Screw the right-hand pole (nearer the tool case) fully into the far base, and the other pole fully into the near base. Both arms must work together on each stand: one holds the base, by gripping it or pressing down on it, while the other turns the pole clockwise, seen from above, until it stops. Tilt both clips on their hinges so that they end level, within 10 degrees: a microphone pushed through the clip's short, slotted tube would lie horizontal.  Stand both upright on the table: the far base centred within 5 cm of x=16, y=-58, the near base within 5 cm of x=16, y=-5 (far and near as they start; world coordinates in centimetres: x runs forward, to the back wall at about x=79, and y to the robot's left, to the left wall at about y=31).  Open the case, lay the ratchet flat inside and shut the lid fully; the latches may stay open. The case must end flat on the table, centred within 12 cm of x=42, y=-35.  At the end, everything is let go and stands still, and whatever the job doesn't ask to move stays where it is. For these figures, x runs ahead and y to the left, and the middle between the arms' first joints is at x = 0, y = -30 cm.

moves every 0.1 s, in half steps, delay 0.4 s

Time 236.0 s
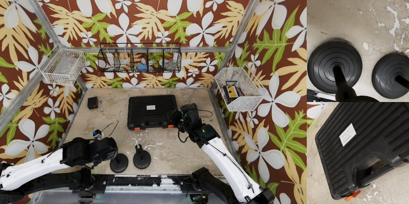C552 R522661347465567566567567468073 L441678307512593535590475537071

R456496433484462467500 L500504497
R458496432484462467500 L500504497
R458496432485462469500 L500504497
R458496432485462469500 L500504497
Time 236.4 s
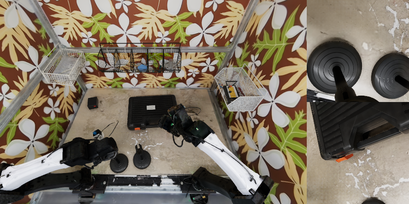C552 R510661336460577550582555481074 L442678307512593535590475536071

R459498433485462469500 L500504497
R460500435485462469500 L500504497
R462504434485462469500
R467506437486464471500
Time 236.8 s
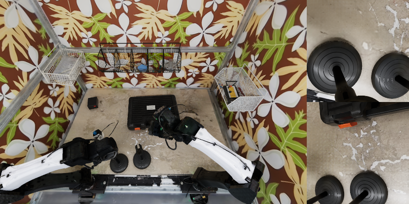C552 R498660326461585536591542498074 L442678307512593534590475536071

R482506451488472477500
R490506458490476480500
R495504462490480483500
R490502463489480485500
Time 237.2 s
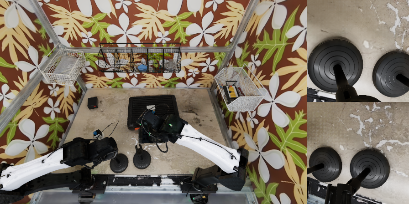C552 R488659317466591523594531517074 L442679307512593533590476536071

R491502467489482485500
R500502476491488487500
R502500476492490489500
R502500476491492491500
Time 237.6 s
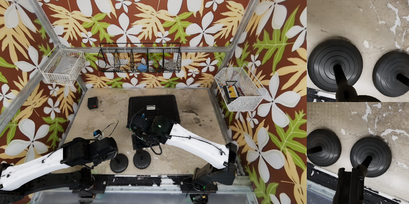C552 R483661311471594516593524528074 L442679307512594533590476536071

R500500476491490491500
R498500477491490491500
R498502477490490490500
R501500477490492490500
